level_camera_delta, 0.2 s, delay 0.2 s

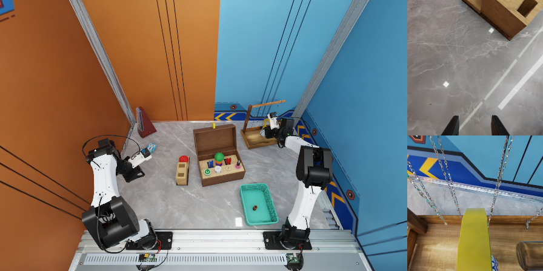R 388 771 714, -20 53 83, 97 -1 24, 10. L -300 706 377, 32 91 27, 64 0 -77, 31. Camera 879, -1 76 65, 100 1 0

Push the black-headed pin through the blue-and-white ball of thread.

R498500502502501500490 L500500500500500500501
